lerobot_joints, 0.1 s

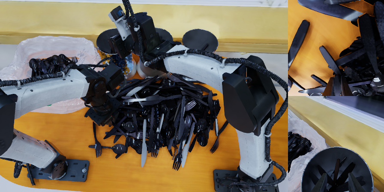R joints 47 119 94 2 0 -1, 424 143 189, 63 67 -39, 73 -68 1, 31. L joints -36 86 49 -54 10 -87, 170 150 27, -12 -14 -98, 78 -63 0, 11. Camera -97 -1 711, 48 5 -87, 7 -100 -2
{"right_j1.pos": 46.7, "right_j2.pos": 119.4, "right_j3.pos": 94.4, "right_j4.pos": 2.2, "right_j5.pos": -0.1, "right_j6.pos": -0.7, "right_grip.pos": 33, "left_j1.pos": -35.9, "left_j2.pos": 86.5, "left_j3.pos": 49.3, "left_j4.pos": -53.8, "left_j5.pos": 10.3, "left_j6.pos": -86.7, "left_grip.pos": 11}

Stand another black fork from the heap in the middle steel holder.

{"right_j1.pos": 46.1, "right_j2.pos": 111.1, "right_j3.pos": 90.0, "right_j4.pos": -3.4, "right_j5.pos": -4.0, "right_j6.pos": -6.9, "right_grip.pos": 27, "left_j1.pos": -35.9, "left_j2.pos": 85.7, "left_j3.pos": 50.0, "left_j4.pos": -55.2, "left_j5.pos": 10.2, "left_j6.pos": -86.5, "left_grip.pos": 0}
